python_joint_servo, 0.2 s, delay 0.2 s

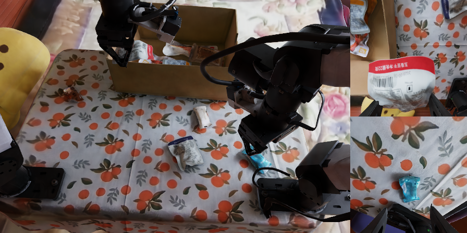R joints 47 60 38 -69 0 11, 89 -211 67, -1 -1 -100, 60 -80 0, 57. L joints -45 103 101 -89 0 47, 231 82 183, -1 1 -100, -100 3 1, 58. Camera -198 -43 557, 58 3 -81, 5 -100 0
right.servo_j([0.823, 1.049, 0.657, -1.200, 0.003, 0.187])
right.gripper.move(0.057)
left.servo_j([-0.782, 1.801, 1.761, -1.551, 0.007, 0.827])
left.gripper.move(0.058)

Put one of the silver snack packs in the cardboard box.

right.servo_j([0.806, 1.211, 0.629, -1.127, -0.014, 0.167])
right.gripper.move(0.055)
left.servo_j([-0.719, 1.955, 1.954, -1.569, -0.009, 0.891])
left.gripper.move(0.055)
